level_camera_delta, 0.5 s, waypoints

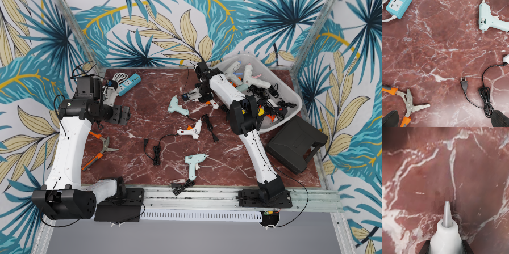R 36 906 680, -19 95 24, -34 -29 89, 29. L -295 678 440, 11 86 50, 98 0 -22, 91. Camera 928, -1 87 49, 100 2 0

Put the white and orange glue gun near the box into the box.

R466408470503500502471 L500500500500501500501
